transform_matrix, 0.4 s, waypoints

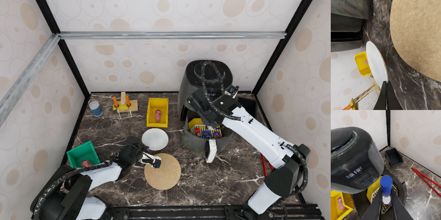R 354 -197 296, 64 -53 -56, -67 -73 -8, 17. L 294 138 65, 65 -39 -65, -55 35 -76, 3. Camera -121 58 884, 63 -2 -78, -2 -100 1
right matrix: 0.369 -0.674 0.640 0.354 -0.430 -0.734 -0.525 -0.197 0.824 -0.081 -0.560 0.296; gripper: 0.017
left matrix: -0.523 -0.552 0.649 0.294 -0.852 0.345 -0.394 0.138 -0.007 -0.759 -0.651 0.065; gripper: 0.003

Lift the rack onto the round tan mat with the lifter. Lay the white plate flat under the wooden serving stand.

right matrix: 0.250 -0.735 0.631 0.359 -0.451 -0.665 -0.595 -0.189 0.857 -0.136 -0.497 0.268; gripper: 0.000
left matrix: -0.522 -0.550 0.651 0.296 -0.853 0.343 -0.394 0.137 -0.006 -0.762 -0.648 0.067; gripper: 0.000
